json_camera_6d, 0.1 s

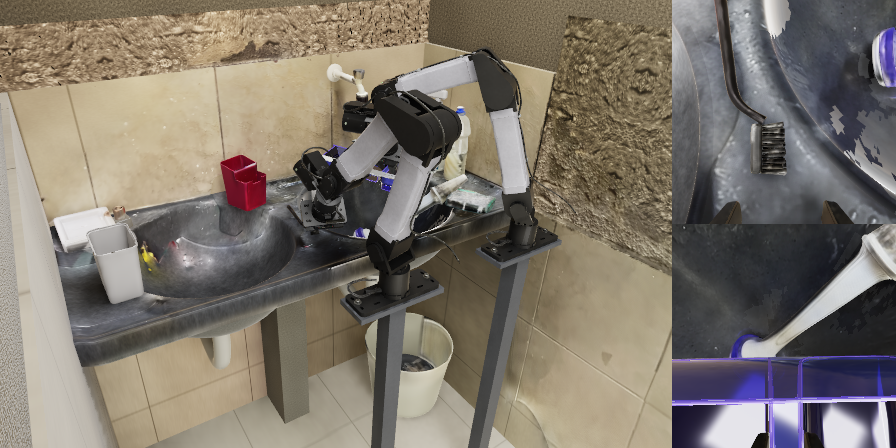R 144 -147 1369, 17 52 84, 88 31 -37, 18. L -40 2 1269, -13 34 93, 98 -11 18, 42. Camera 663, 0 -87 -49
{"right": {"position": [0.144, -0.147, 1.369], "rotation": [0.446, -0.798, 0.405, 0.879, 0.306, -0.366], "gripper": 0.018}, "left": {"position": [-0.040, 0.002, 1.269], "rotation": [-0.164, -0.932, 0.322, 0.977, -0.109, 0.182], "gripper": 0.042}}

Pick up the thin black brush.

{"right": {"position": [0.144, -0.147, 1.368], "rotation": [0.449, -0.794, 0.409, 0.878, 0.309, -0.364], "gripper": 0.000}, "left": {"position": [-0.048, 0.000, 1.279], "rotation": [-0.181, -0.932, 0.314, 0.971, -0.120, 0.205], "gripper": 0.040}}
